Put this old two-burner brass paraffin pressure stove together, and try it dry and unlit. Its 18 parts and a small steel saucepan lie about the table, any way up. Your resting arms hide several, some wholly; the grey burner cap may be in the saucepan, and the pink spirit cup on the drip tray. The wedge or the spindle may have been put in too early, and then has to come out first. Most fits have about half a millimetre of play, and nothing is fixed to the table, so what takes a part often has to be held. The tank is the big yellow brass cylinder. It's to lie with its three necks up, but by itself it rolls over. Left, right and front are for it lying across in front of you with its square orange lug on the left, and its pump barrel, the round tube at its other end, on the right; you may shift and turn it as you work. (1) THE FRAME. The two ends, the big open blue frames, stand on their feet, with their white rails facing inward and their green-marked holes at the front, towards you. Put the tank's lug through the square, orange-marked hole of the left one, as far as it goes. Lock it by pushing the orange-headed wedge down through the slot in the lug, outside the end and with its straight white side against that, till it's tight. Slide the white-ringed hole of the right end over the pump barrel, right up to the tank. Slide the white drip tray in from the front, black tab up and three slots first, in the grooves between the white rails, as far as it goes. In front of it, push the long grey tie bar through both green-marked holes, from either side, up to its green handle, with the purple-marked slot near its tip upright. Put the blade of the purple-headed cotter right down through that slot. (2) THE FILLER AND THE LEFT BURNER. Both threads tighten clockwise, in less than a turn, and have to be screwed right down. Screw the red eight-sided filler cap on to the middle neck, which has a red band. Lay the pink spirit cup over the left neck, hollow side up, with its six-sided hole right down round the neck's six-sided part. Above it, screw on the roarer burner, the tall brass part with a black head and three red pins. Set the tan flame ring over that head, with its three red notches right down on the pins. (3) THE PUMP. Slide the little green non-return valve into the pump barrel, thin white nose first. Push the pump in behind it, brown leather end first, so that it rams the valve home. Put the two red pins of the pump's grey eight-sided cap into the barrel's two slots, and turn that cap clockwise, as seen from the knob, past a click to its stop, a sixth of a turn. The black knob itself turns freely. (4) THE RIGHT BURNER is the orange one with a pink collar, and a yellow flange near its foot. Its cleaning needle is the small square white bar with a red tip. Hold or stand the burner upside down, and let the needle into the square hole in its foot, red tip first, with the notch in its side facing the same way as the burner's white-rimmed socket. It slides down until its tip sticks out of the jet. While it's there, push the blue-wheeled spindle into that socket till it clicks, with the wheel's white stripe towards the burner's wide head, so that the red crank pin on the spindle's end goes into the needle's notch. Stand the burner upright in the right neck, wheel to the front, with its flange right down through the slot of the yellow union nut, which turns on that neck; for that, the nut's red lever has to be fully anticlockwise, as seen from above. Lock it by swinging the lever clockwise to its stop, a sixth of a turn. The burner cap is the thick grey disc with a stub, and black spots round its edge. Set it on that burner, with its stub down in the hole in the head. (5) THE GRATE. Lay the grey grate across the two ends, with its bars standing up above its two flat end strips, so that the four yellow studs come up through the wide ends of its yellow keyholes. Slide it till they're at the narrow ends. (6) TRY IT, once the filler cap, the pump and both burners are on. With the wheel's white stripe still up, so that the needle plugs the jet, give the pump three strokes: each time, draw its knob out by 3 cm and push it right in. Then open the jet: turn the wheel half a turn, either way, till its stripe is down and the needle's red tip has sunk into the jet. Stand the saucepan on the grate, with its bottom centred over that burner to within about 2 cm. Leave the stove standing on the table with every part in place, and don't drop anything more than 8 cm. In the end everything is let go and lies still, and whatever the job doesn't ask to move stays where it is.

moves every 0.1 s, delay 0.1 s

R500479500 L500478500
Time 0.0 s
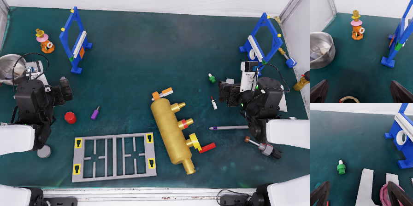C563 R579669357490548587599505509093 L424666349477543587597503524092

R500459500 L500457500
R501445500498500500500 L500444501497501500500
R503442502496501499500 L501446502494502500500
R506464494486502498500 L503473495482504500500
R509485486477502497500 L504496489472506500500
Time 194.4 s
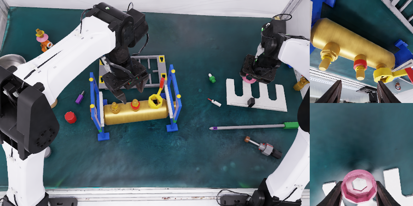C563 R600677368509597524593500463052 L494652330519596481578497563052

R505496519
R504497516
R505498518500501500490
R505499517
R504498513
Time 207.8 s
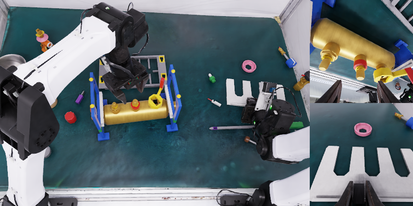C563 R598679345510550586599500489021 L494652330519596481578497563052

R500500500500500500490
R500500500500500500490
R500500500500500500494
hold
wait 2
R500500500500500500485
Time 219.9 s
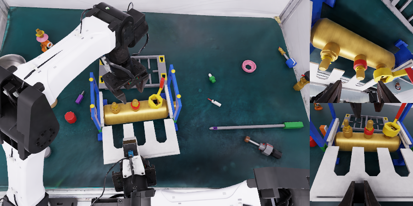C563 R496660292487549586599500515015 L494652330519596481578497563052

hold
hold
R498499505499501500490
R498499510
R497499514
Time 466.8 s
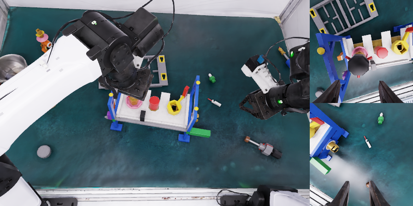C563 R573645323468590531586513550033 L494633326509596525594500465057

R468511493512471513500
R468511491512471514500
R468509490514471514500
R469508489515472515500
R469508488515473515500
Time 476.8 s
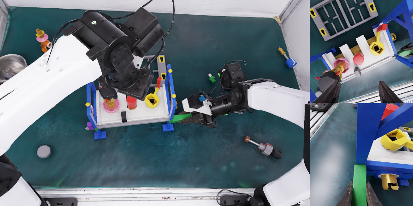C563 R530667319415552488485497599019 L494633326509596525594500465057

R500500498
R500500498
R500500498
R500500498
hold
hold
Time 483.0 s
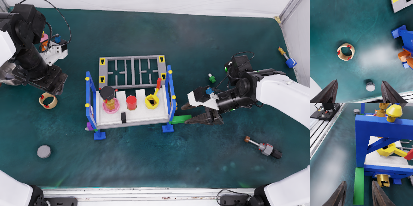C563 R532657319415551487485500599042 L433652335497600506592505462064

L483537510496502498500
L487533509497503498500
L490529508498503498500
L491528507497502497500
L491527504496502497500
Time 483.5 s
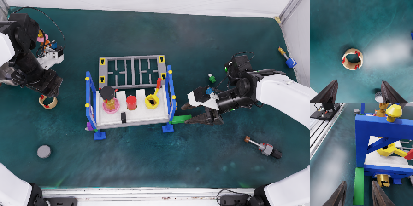C563 R532657319415551487485500599042 L426662338498600504592504460064

L493524503497502497500
L495522502497502497500
L496520501497501498500
L496519501497501498500
L496519500496501498500
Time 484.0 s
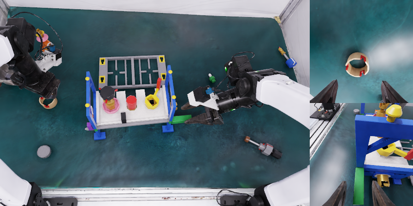C563 R532657319415551487485500599042 L423667339498600503591503460064

L496519500496501498500
L497518499496500498500
L499515499496500498500
L500513498496500498500
L500512497496500498500
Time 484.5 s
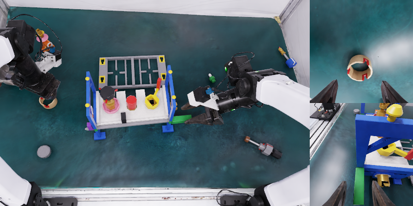C563 R532657319415551487485500599042 L422669340498600503591503459064

L500512498496500498500
L500511498497500498500
L500510498497500498500
L500505498
L501502499
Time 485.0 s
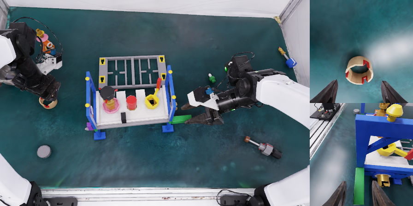C563 R532657319415551487485500599042 L422672340499600500591501460064

hold
hold
hold
hold
L499507497
L498514496
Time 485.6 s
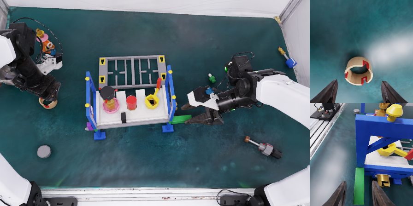C563 R532657319415551487485500599042 L422672340500600500591500460064

L498512497
L497512501
L498510504
L498512503
L499511503
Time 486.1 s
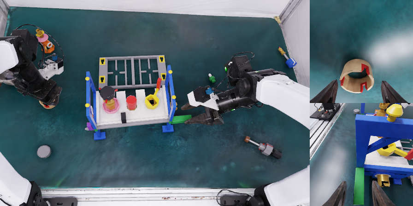C563 R532657319415551487485500599042 L422677338500600499591499459064

L499510503
L499509504
L499508503
L499507503
L499505502
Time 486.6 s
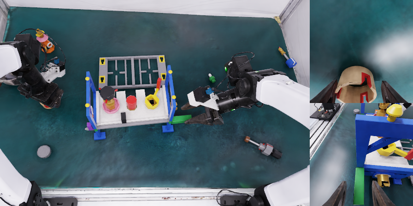C563 R532657319415551487485500599042 L422681338500600499591499459064

L499503502
L499501502
L499501502
L499500501
hold
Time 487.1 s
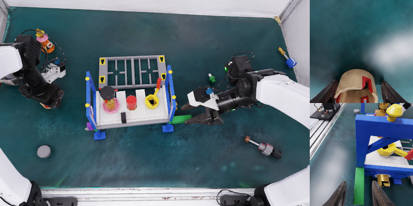C563 R532657319415551487485500599042 L422682338500600499591499459064

L499500500500500500493
L499500500500500500493
hold
hold
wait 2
L500500500500500500460
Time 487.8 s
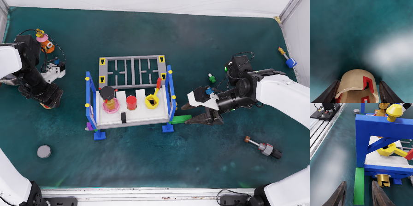C563 R532657319415551487485500599042 L422682339500600499591500459058

L500500500500500500460
L500500500500500500460
L500500500500500500460
L500500500500500500460
hold
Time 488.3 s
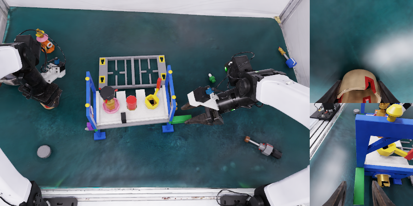C563 R532657319415551487485500599042 L422682339500600500591500459051

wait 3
R496478503495505500527 L502486503502500499490
R492456505490510500527 L504472505503500499490
R488439505486515501529 L514457516510499496490
R486433504483517502515 L523443529518499494490
R485442497478518503508 L532435534525499491490
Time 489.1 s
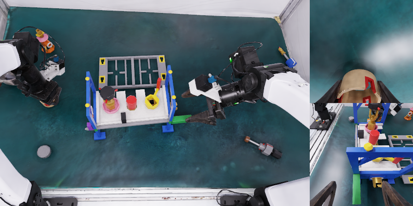C563 R531645320413550493495505600078 L423678340502600502591499459051

R486451496474518503500 L539433536527499489490
R485458497474517505500 L542437533528500487490
R485460499475517506500 L542439533528500486490
R484464502478515507500 L541442530527500486490
R484466505480514508500 L540445525526501485490
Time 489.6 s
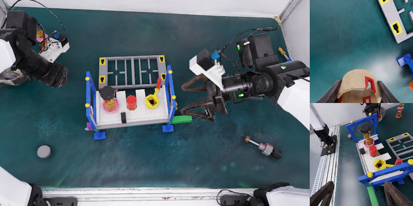C563 R526629318411546498515534593082 L435659350514595529591499458051

R486472507485511507500 L533455519521501487490
R485474508486510508500 L533457516521502487490
R484474508486510509500 L535455515522503486490
R485477507489508508500 L532458513520503488490
R485479508488508509500 L534453512522504486490
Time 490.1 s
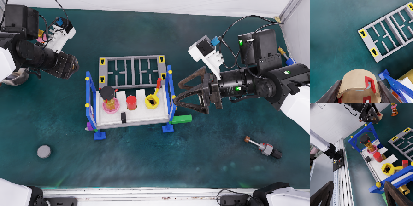C563 R522622319408540502526556579082 L447648355528584547589496455050

R484481509486508509500 L536450511523505485490
R485484508489506508500 L532457508520504487490
R483483509488506509500 L535452506522506486490
R482483511487506511500 L537450504523507484490
R484486510490505509500 L530455503520506486490
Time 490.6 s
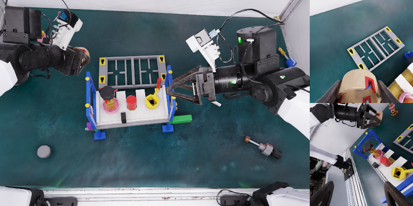C563 R518618320406533504528572563082 L457640356541570559586493449050

R483485511489504510500 L533451500522508485490
R480484513487504511500 L535448497524509484490
R483489512489503509500 L530455495521508487490
R481490513487503510500 L532450491522509485490
R479488515486503511500 L533447489523510484490
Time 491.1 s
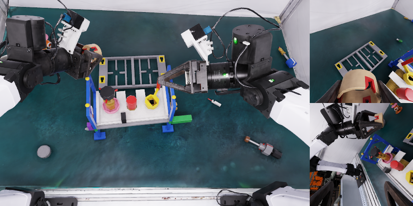C563 R513615322403524504523586546082 L467632353555553564580490440050

R482489512490502509500 L528454489520509486490
R480488513489502510500 L529451484521511485490
R479486514487502511500 L529450480523512484490
R482488512490501509500 L525455481520510487490
R481489513489501509500 L525453477521511486490
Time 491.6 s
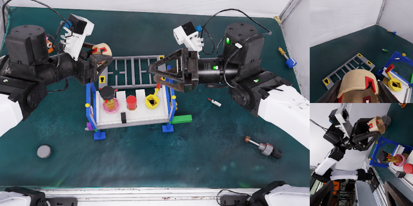C563 R506614325401516502516595526082 L477626348568535564571489430050

R482487512490500509500 L522453477521511486490
R480486512491500510500 L521457474520511487490
R482486512492500509500 L519458475518511488490
R484483511495500509500 L515459477517509489490
R486482510498500508500 L512463479515508490490
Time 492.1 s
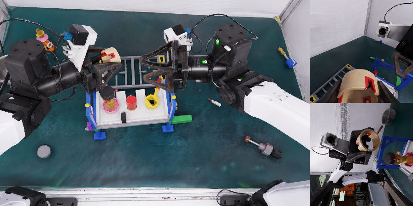C563 R501614328400510500510599506082 L484620340579518559561492421050

R488482509500500507500 L510467481514507492490
R489482508502500507500 L509469484513506493490
R489482508503500506500 L508471485512505493490
R489484508503500506500 L507473485511505493490
R489485508503500506500 L507473485510505494490
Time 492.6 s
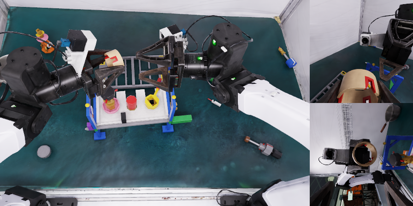C563 R499613329400506499506600498082 L486616336583510555556495417050

R490486507503500506500 L506473485510504494490
R492486506504501505500 L505474488510503495490
R493486506506501505500 L504477490509502495490
R494486505507501504500 L503478493508502496490
R494487506507501504500 L502480493507502496490
